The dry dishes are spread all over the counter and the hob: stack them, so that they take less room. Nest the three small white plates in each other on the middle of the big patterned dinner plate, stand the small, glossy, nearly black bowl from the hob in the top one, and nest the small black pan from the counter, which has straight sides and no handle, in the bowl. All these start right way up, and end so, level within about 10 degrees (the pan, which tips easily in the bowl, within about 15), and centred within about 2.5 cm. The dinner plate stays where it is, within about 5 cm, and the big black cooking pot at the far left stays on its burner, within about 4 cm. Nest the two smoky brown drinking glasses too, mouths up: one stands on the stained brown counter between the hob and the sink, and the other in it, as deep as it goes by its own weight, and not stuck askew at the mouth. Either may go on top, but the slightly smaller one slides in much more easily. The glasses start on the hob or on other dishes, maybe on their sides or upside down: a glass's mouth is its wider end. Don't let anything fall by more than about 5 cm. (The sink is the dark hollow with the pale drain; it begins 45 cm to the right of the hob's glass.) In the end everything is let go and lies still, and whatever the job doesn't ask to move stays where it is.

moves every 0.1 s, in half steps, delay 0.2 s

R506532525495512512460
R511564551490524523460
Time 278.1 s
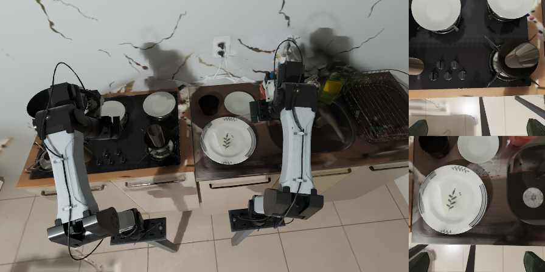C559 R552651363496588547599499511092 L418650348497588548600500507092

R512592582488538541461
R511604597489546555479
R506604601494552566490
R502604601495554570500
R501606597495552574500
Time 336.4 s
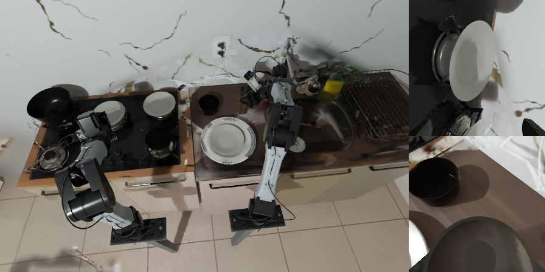C559 R546701431440565547561499579078 L388690384469555578481416551084

R518398496512500497500
R518372498518500496500
R497362488514500497500
R476362478508500501500
R424388478493516505500
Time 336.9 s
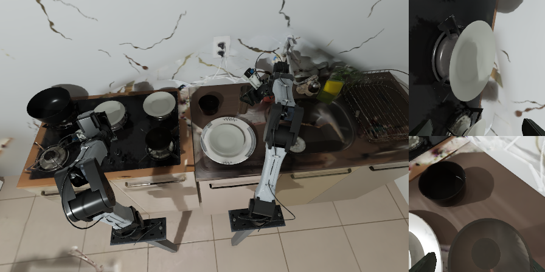C559 R545692427439567543560503580079 L388690384469555578481416551084

R375412484479532510500
R339446478464550519500
R340482472452566523500
R364514469443580529500
R376528470443588533500
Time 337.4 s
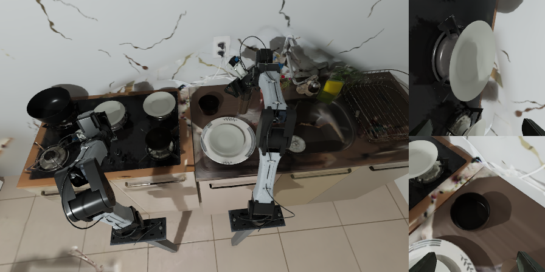C559 R519679423441568543569513571079 L388690384469555578481416551084

R383528466446592537500
R385522465450594539500
R387516463455596546500
R389512463459596550500
R395512460460598558500
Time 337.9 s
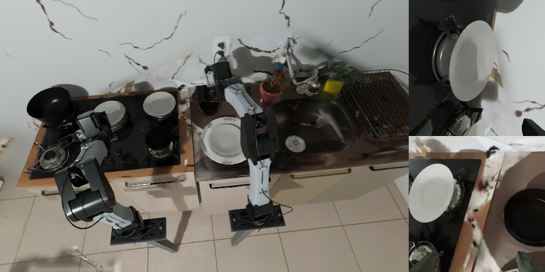C559 R488689415448572547585545527079 L388690384469555578481416551084

R399510460464598565500
R415504464467594569500
R427496469469590571500
R454486481474578564500
R473482491478566556500
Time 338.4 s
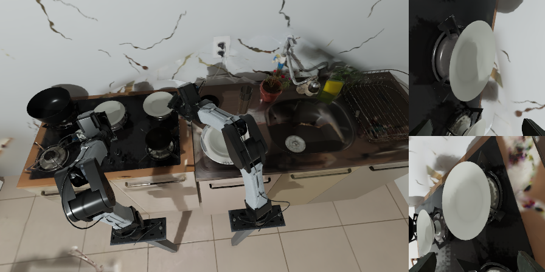C559 R461695404448563558563574476079 L388690384469555578481416551084

R498484504486548537500
R511488507492532521500
R515488510497520512500
R513486507499514506500
R511486507502510504500
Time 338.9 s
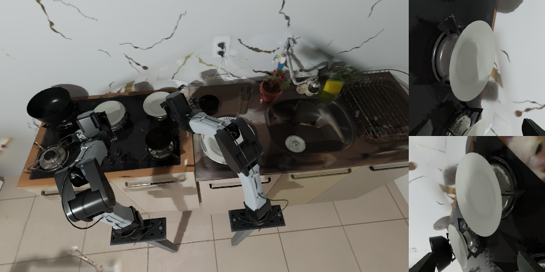C559 R456694402450558565538582456079 L388690384469555578481416551084

R509486507502508504500
R508486505504506502500
R506486503
R504486500
R502488500
